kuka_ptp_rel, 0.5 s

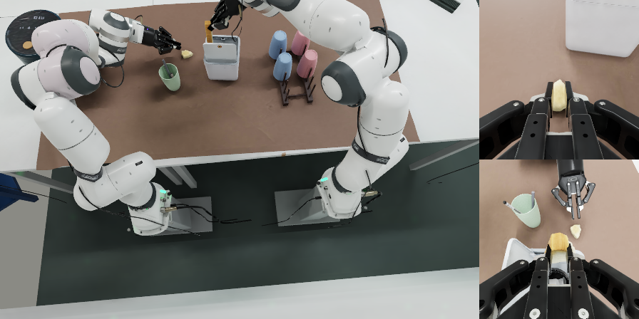R joints 31 22 -2 -92 52 127 -81, 585 78 231, -1 71 -71, 99 -7 -8, 22. L joints 22 31 -29 -106 -51 123 122, 636 241 71, 4 -82 -57, -100 -5 1, 16. Camera -221 28 1098, 29 -2 -96, -8 -100 -1

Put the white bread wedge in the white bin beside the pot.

R: PTP_REL {A1 0.09, A2 -0.03, A3 -0.07, A4 -0.10, A5 0.08, A6 0.06, A7 -0.08}
R: GRIP(0.0)
L: GRIP(15.8)
